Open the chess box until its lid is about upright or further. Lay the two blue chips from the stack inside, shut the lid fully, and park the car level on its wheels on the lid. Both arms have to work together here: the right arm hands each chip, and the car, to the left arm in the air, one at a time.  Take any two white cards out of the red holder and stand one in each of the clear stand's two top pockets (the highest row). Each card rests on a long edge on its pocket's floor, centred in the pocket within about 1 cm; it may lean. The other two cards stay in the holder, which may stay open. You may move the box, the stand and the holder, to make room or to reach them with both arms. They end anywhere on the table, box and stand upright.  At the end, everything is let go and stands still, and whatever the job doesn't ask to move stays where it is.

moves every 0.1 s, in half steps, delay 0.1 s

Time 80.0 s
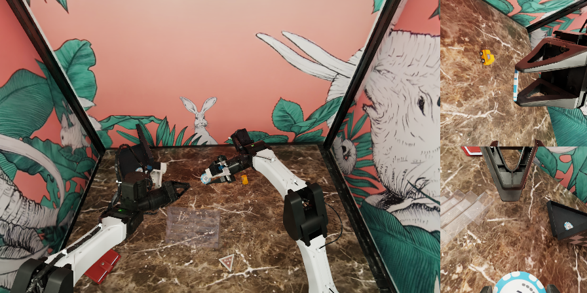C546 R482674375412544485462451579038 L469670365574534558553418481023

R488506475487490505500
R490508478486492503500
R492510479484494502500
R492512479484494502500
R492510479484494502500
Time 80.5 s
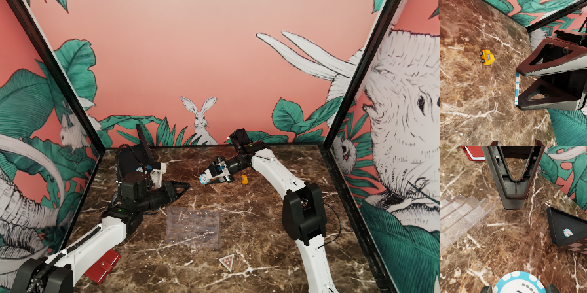C546 R482674374411543482461451578038 L469670365574534558553418481023

R494510483487496501500
R496506489492498501500
R498500494
hold
hold
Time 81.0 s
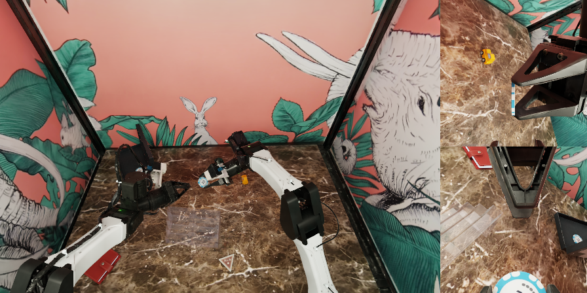C546 R481675372411541478460454579038 L469670365574534558553418481023

hold
hold
hold
hold
hold
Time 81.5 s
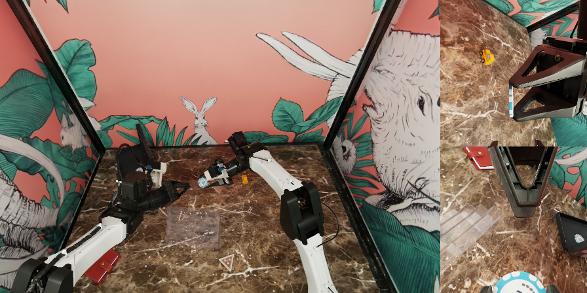C546 R481675371412541478460456580038 L469670365574534558553418481023

hold
R501496502
R501496502
R501496502 L516510513
R501496502 L530516523
R501496502 L537518529
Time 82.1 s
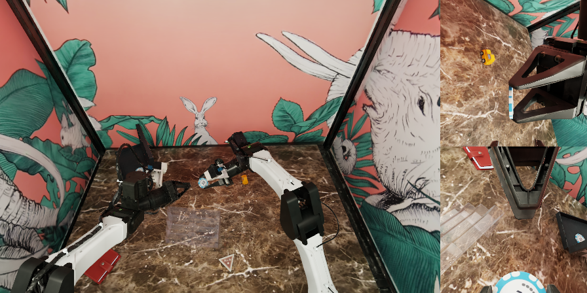C546 R481676371411541478460456580038 L471672366574536557554418481023

R501496502 L524506523
R501496502 L516496524505496496500
R501496502 L514492525507496495500
R501496502 L517494523507498495500
R501496502 L516498520505498496500
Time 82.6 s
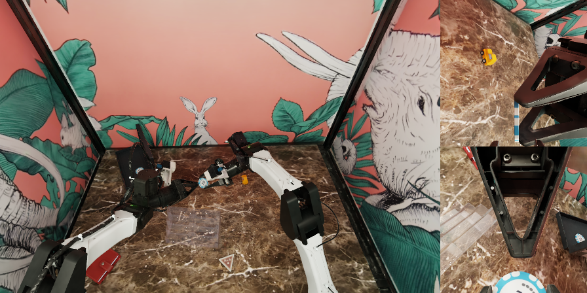C546 R481676371411541478460456580038 L476675370574536557554418482023

R501496502 L515496516
R501496502 L513494517
R501496502 L513494517
R501496502 L513496517
L507496512
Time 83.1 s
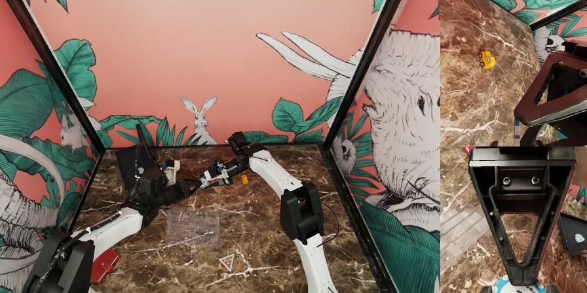C546 R481675371411541478460456580038 L479676372574536557554418481023

L504494509
L500492506
L500490506
L500492504503500497476
L500492504503500497476
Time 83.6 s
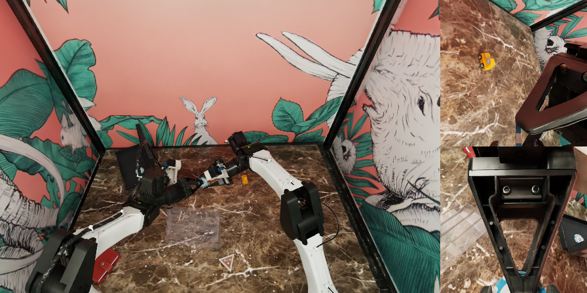C546 R481675372411541478460455580038 L479676373574535557554418481008

L501494504501500497492
L501494502
L501494502
L501494502
L501494502
L501496502
L501494502
L501496502
L502496499
L502496499
L502496499
L500496500
L500496500
L500496500
L502496499
L502496499
L502496499
L500496500
hold
L502496499
hold
R499500498500500500518
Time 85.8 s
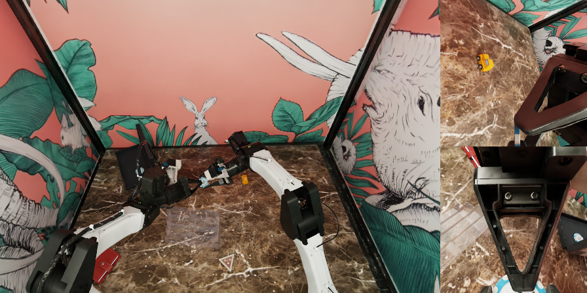C546 R481675372411541479460455580038 L479676373574535557553418481002

R499500498500500500518
R499500498500500500511
L496514495
L495520493496498506498
L495520493496498506498
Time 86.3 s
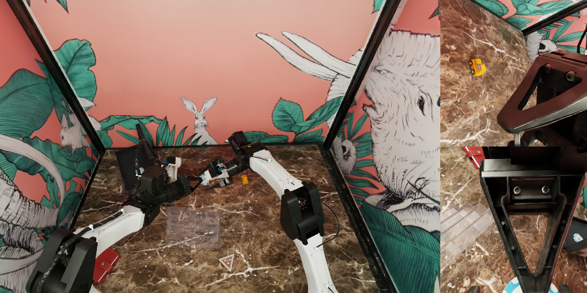C546 R481675372411541479460455580055 L480673374575532558551416479002

L493520494496498506498
L494520496498498505498
R526494507 L494518496498498505498
R555484515497502497500 L494514496
R560480518 L497508497
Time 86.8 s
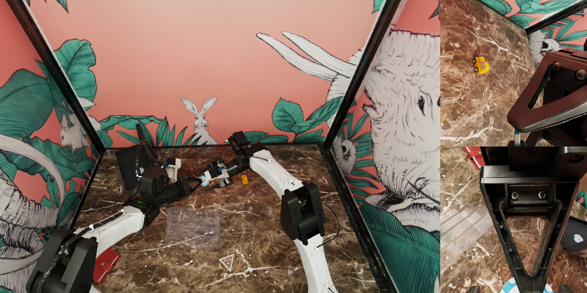C546 R482674371412542478459455579055 L480675373574534558553417481002

R555496522492512490500 L475494484
R545526517484518480500 L450482470
R530540510481518477500 L443472462
R529540515480526471500 L433478487495490498498
R530540516481532467500 L437496509486480497498
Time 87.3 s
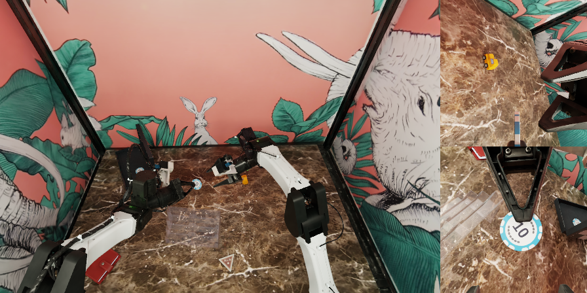C546 R489674374414547483462461584055 L471672370572534561554418482002

R532542522482540464500 L436522529474472495498
R533542530485544465500 L432530541470464494498
R534544534487548466500 L427528551469458492498
R534544538488550468500 L425528561471456492498
R535542540491552471500 L422526566473452491498
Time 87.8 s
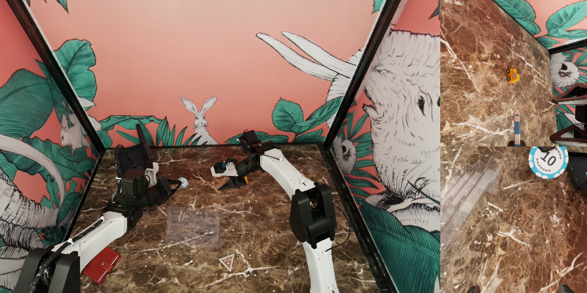C546 R494681375422563495477478595055 L458677375559543568555417505002

R533540543492554473500 L420524565475452490498
R533536541493556477500 L419524563475450490498
R531534542496556478500 L416524562477450490498
R531530542497556482500 L416526560477450490498
R531528542501558485500 L413526559477448490498
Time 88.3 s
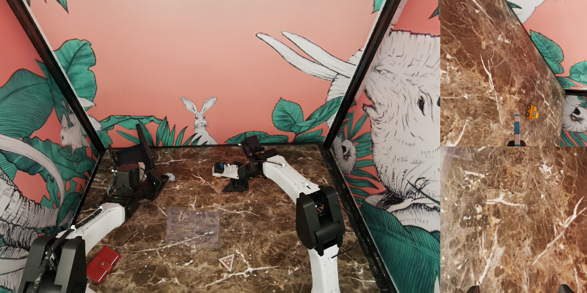C546 R499688378434574512503486599055 L444683385540552575547418532002

R532526544501560487494 L412528557479448489498
R532524544502560489494 L412528555479448491498
R522512541506544493500 L436520539486460490498
R524510540507546495500 L433522538486460492498
R526512539507548497500 L428524540486458490498
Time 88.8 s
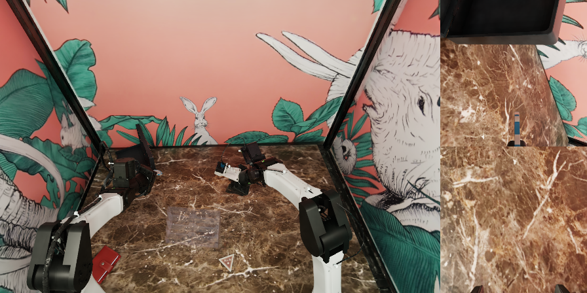C546 R504694381445579528530487594050 L431688393521560577534421551002

R520506535507540497500 L439518536488464492498
R522506536508542499500 L431522537488460492498
R525506538510548498500 L426526537488456492498
R523504532508538499500 L440520534491464493498
R524504534511542502500 L429526533489460493498
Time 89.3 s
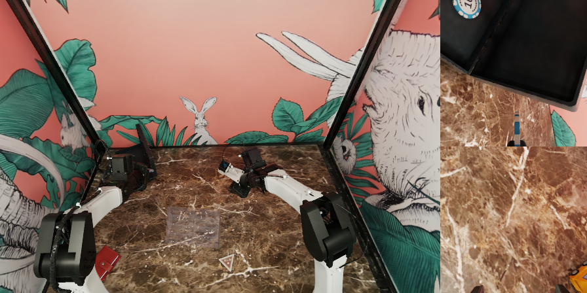C546 R507697383455580539551487585050 L419691400506564577520424562002

R525502538513548506500 L422528532489456493498
R521502533512540504500 L436522529492464495498
R522498536513542506500 L427528528491460493498
R524494540515544505500 L425530527489456493498
R522496535515540505500 L435524527492462495498
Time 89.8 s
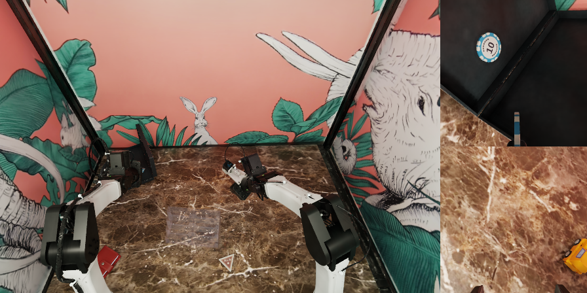C546 R510700385463579550568487572050 L409695405492568573506427568002

R524496534515544507500 L454520515494472496498
R528498534519548510500 L475514503494482496498
R532498535519554512500 L484510504497488497498
R536496538522556513500 L485508506499490496498
R535490540523558517500 L488508509499492496498
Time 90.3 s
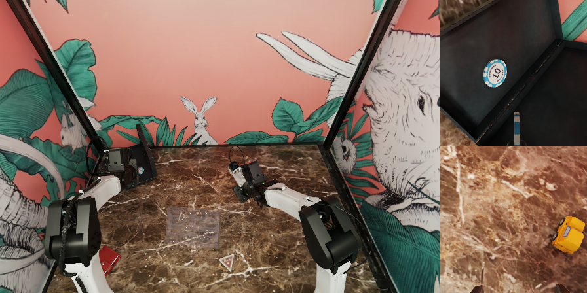C546 R515704386474576560584487552050 L404696406486570570499429570002

R536488540526558518500 L489508506499494498498
R527482537523546515500 L491506504
R526480535525542514500 L496504500
R524478534525540514500
R526484529522540513500
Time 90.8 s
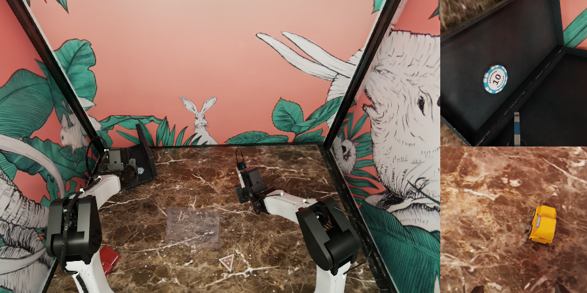C546 R519705388485570570595491530050 L403697407485570570496429570002

R528484528522540513500
R528484528522540513500
R530488527522540513500
R524488525519532512500
R519488523515524507500
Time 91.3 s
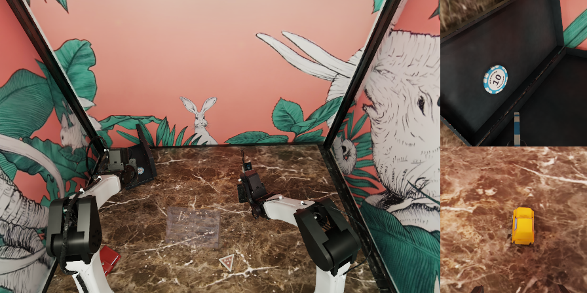C546 R522705390493564577599497512050 L403697407484570570496429570002

R514490520512518504500
R512492519511514502500
R511494517511512500500
R508494516510510498500
R509500512506508498500
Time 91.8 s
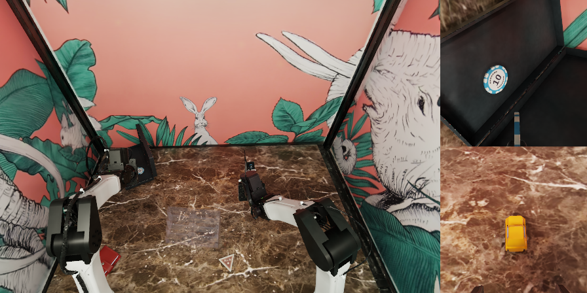C546 R523703392496560580600498506050 L403697407484570570496429570002

R505506509
R504510505
R501510504
R501506502
hold
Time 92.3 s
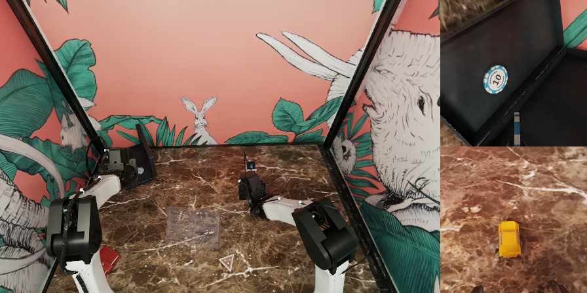C546 R524704392499560580600497503050 L403697407484570570496429570002

R499498503
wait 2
R499498503
L482520513
L461538528
L446554538
L442560539
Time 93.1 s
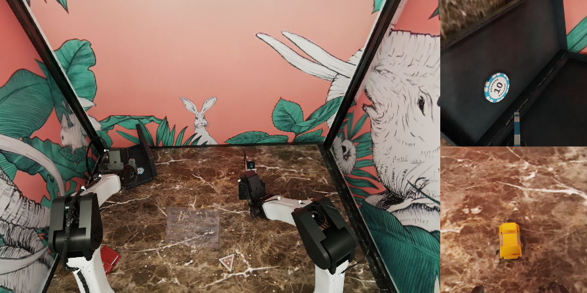C546 R524703393499559580600497503050 L398703410483571568495430572002

L450556538
L472532532506506498498
L488526526508506499498
L499526520508506499498
L502516516508504499514
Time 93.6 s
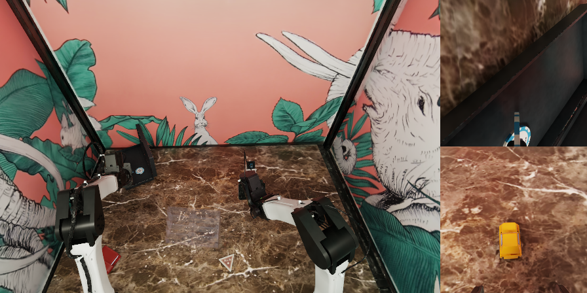C546 R524704393499559580600497503050 L391714414483572568495431572002

L502512512506504498512
L503500507504502499509
L505496507
L506500500
L511506494
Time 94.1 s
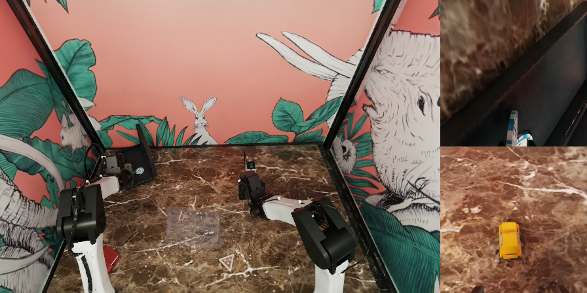C546 R524704393499560580600497503050 L391715415484571569495430571014

L517500483
L524498467
L525462454501502497510
L528412451506502498510
L532378449506502500506
